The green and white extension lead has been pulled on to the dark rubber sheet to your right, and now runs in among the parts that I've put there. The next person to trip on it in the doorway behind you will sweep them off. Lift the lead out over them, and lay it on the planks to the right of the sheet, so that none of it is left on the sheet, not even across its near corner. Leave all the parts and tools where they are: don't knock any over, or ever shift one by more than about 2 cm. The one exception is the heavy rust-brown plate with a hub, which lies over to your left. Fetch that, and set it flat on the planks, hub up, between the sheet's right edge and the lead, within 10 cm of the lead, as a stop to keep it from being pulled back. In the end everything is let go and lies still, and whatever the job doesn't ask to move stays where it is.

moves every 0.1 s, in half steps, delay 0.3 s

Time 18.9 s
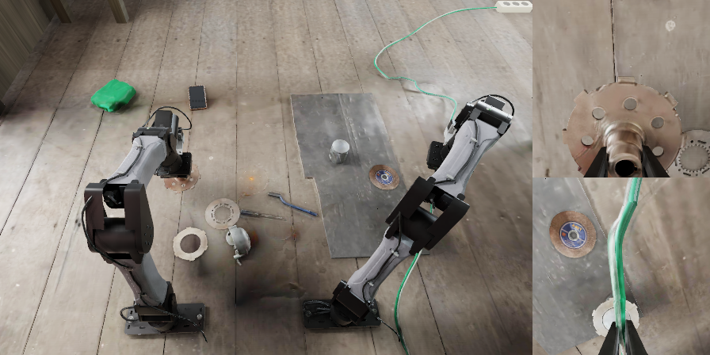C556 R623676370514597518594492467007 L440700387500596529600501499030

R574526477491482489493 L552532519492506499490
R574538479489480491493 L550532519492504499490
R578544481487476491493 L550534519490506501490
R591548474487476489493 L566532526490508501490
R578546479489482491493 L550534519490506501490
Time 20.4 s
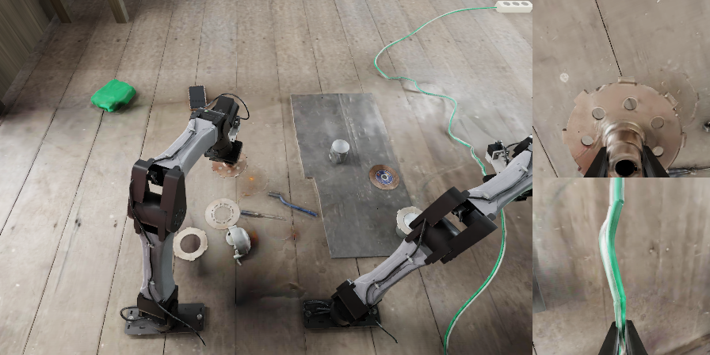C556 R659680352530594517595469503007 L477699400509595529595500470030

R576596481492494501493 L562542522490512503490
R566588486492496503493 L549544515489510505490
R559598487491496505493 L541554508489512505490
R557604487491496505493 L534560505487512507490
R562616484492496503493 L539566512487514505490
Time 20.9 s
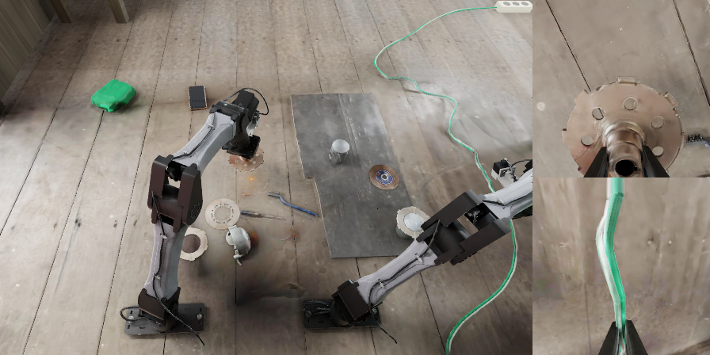C556 R669691347528595514595470508007 L490699406512595529593500462030

R554604485492498503493 L531564509489510505490
R552606485492498503493 L522576500487506505490
R549602487492498503493 L512582497487502505490
R549602487494498503493 L510584501487500505490
R545602486494500503493 L510588505487500505490
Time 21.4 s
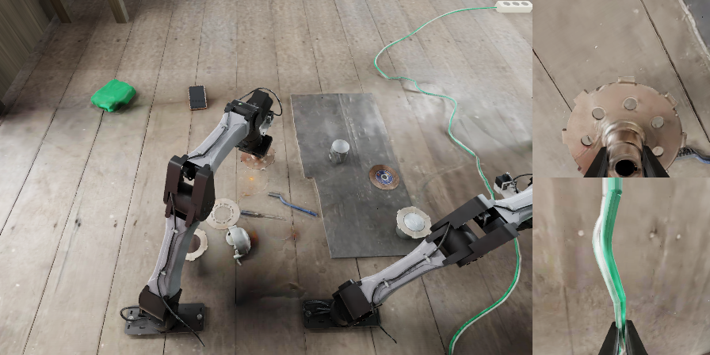C556 R676702344526596511595473512007 L497702407512595527590501455030

R537594487494500503493 L510582505490500503490
R533584491494500503493 L509574507494500501490
R531578491494500501493 L507564509
R529576491494500501493 L505566509
R525578490494502503493 L503570506
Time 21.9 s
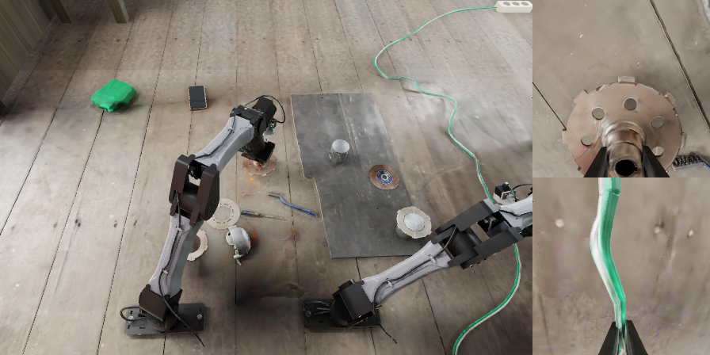C556 R681710343525596510595474514007 L498709406510597523589501455030

R525578490494502503493 L504568504
R523578490495502506493 L503566506
R521578488495502506493 L504566504
R519572490495502506493 L504562504
R515570491495502506493 L504558502
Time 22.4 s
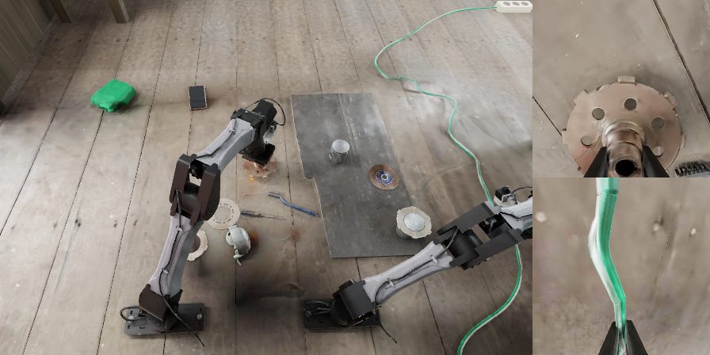C556 R683713342526596508595473516007 L498712407511597524589501455030

R511566493495502506493 L504554504
R509564493495502506493 L502556502494498501490
R509564493495502506493 L502556500494498501490
R509564493495502506493 L502556500494498501490
R507558493495502506493 L502552500494498501490
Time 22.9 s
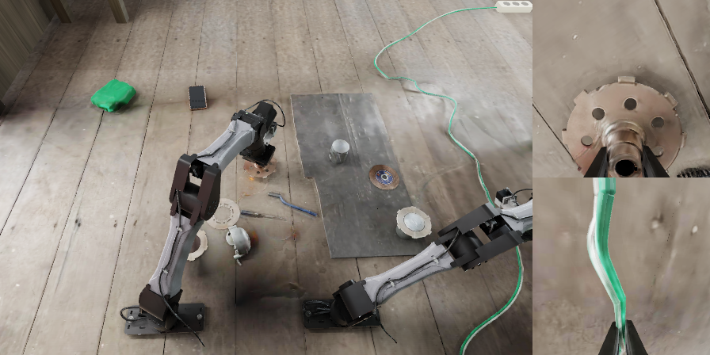C556 R685714342526596508595473516007 L499713407511596524589501455030

R505542494 L500538498494498501490
R502520496 L500518498
hold
hold
hold
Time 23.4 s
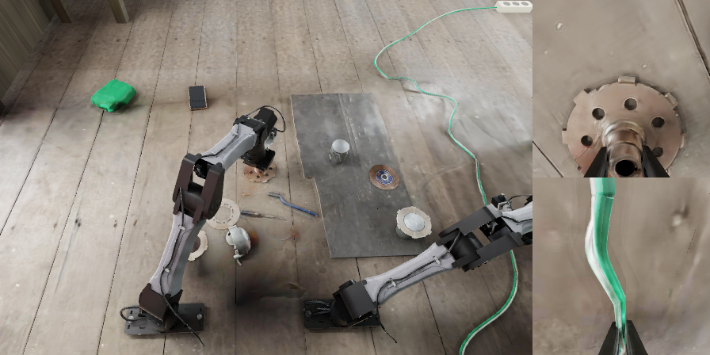C556 R685722341523597506596476516007 L499719408510597522589501455030

hold
R498500500500500500540 L500500498500500500526
R498500500500500500540 L500500498500500500526
R498500500500500500536 L500500498500500500522
R492502501500500502510 L498500496
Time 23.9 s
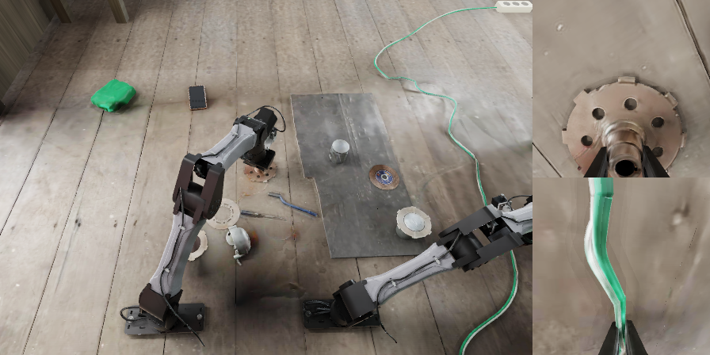C556 R686722341524597506596475515019 L499720408510597522589501455032

R490502501500500504505 L497500494
R490502501 L497500494
R492500501 L498498496
R492498501 L498494498
R494472499502500498500 L500466500
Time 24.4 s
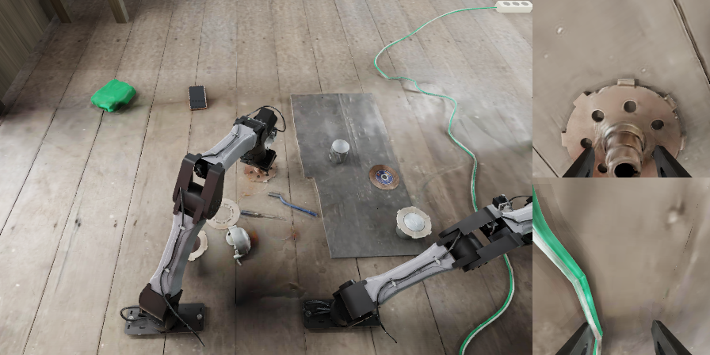C556 R687722341525597506595474515054 L499720408510597522589501455054

R494444499503500492500 L500438500
R484418504505500488500 L486406497500498500500
R477384512508500483500 L469390487
R462384525508500483500 L437416470492488503500
R449398533505500484500 L413430460490482503500
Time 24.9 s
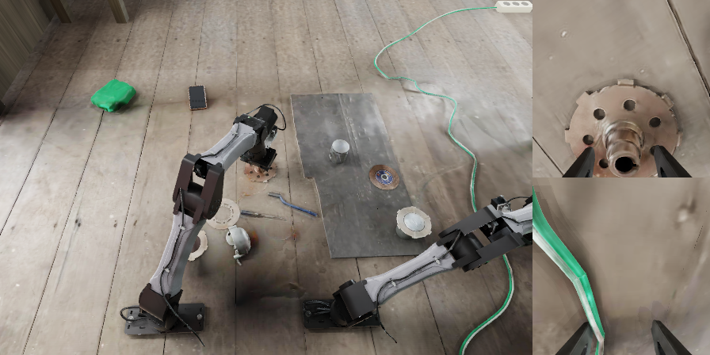C556 R685723340524597505596476515054 L500716409511596524589501455054

R436426544505500490500 L401436463494478503500
R429444552502500496500 L391448466496474502500
R429450550 L395460468496474502500
R428446543504504496500 L396468468498476502500
R441450531504506496500 L421470483502480500500
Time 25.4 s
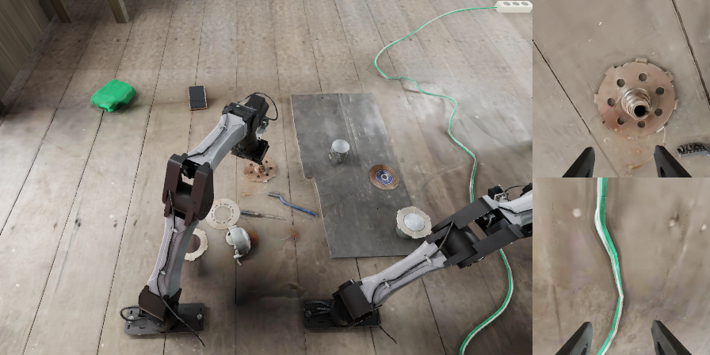C556 R673709343526596506595474517054 L489704404509597521593500462054

R443446531504506496500 L423466487504480500500
R433452530502506498500 L423464491506480499500
R417456532 L409464484506478501500
R427460529 L421466489506480501500
R425460529504504502500 L423464489506480501500
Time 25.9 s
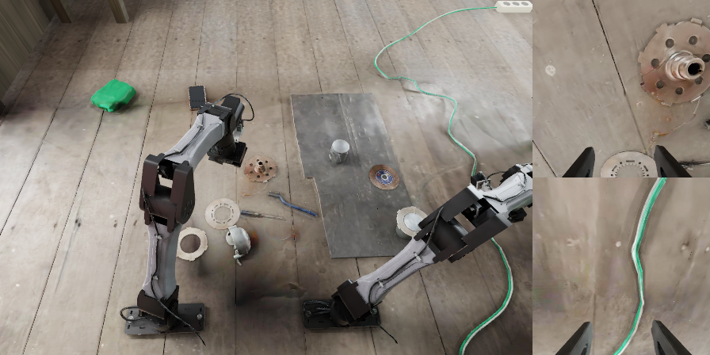C556 R661704349525597506595474517054 L473703397505599517597500474054

R423466525504504502500 L421466487506480501500
R409470526501502506500 L408470479504478500500
R422472523 L419470484504482500500
R421472525504502504500 L419468484506482501500
R418478522504502504500 L421470481504482500500
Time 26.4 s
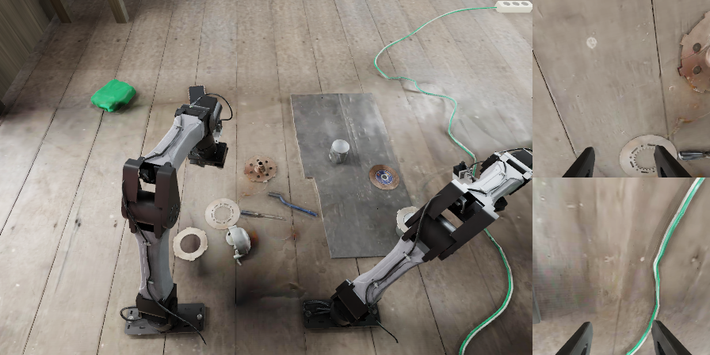C556 R647700355524597507595476518054 L458700393502599516599500487054

R407480526503502506500 L410472474502480502500
R423478525 L424470479504484502500
R421478525506500505500 L422472475502484502500
R418482522506502505500 L421474468500484502500
R405482525505500507500 L411474464498482502500
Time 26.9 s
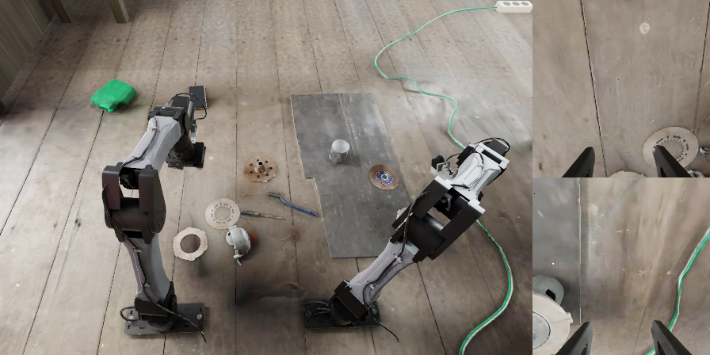C556 R632699361521598508595478521054 L443698390500599517600500501054

R423480525506500505500 L423476467498486502500
R424480523506502505500 L439478468498492502500
R420484521503502506500 L451480467496494502500
R405486525503500506500 L451482463494494501500
R420484521503500506500 L459482466494496501500
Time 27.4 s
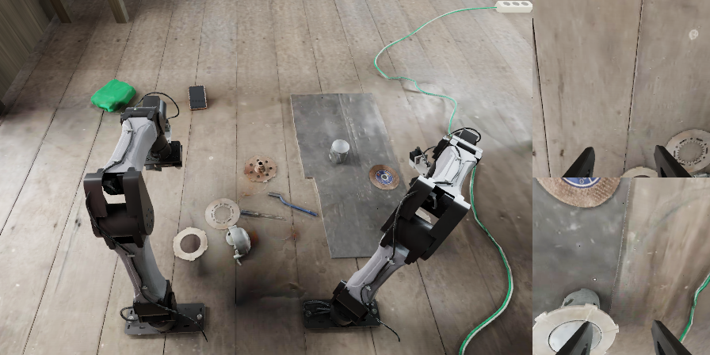C556 R619698366519598509595480523054 L428695388498598518599500514054

R420482517503502506500 L471482469
R418482516505504507500 L486482473
R406484521505502509500 L492482475
R418486516503500508500 L492482477
R420486517503502508500 L492482477
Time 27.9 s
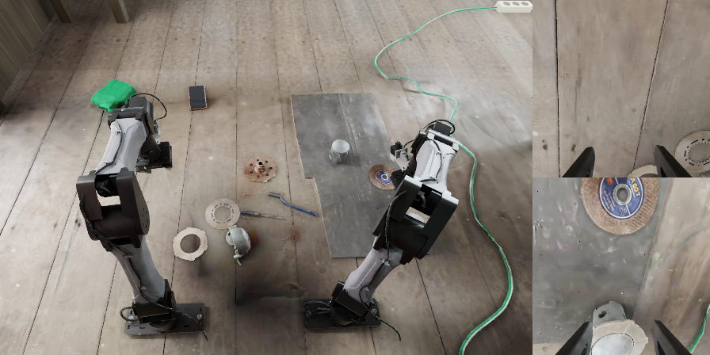C556 R606698371516598511595482525054 L423695386497599517598500517054

R416486516503502510500 L492482477
R402486519505500511500 L492484481
R414486514503500510500 L493490487
R416486512503502510500 L497496494
R416484516505504511500
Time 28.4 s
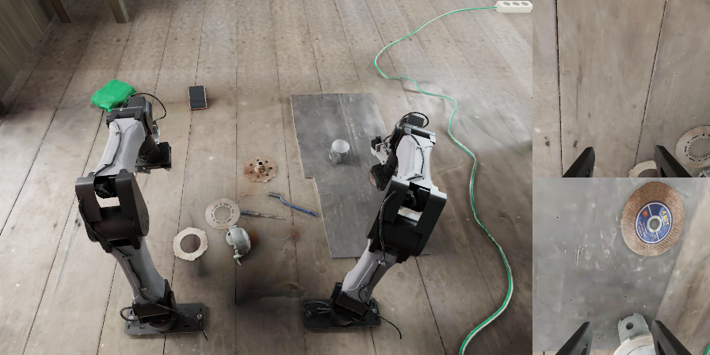C556 R591698377514598512594483528054 L423693384497599516599500516054

R404484521505502513500
R418484518505500511500
R418484518505502513500 L498500504
R418484522505502513500 L498500504
R403484529505500513500 L498500504
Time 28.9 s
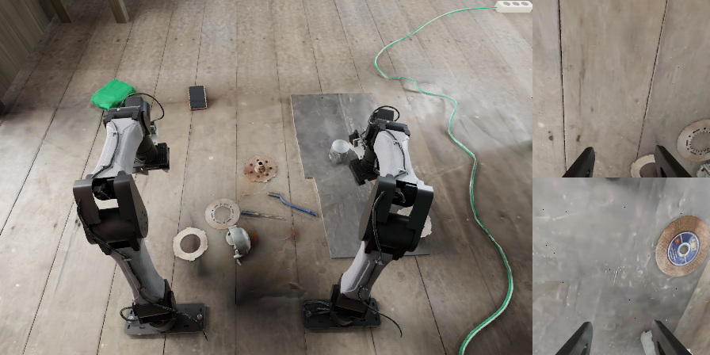C556 R576698381511598514594485531054 L423693383497599515599500516054

R417484526503500512500 L498500504
R419490529501502512500 L498500504
R419498527499502512500 L498500504
R405502529499500512500
R418500522499500512500
